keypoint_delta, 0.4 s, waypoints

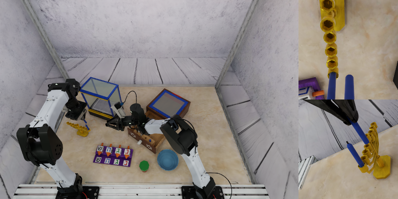R -227 737 458, -99 11 -7, 0 49 87, 28. L -365 710 474, 2 100 7, 31 -7 95, 8. Camera 879, 0 76 65, 100 0 0

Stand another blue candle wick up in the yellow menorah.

R498495500500498497500501505 L500504493494503479497498489
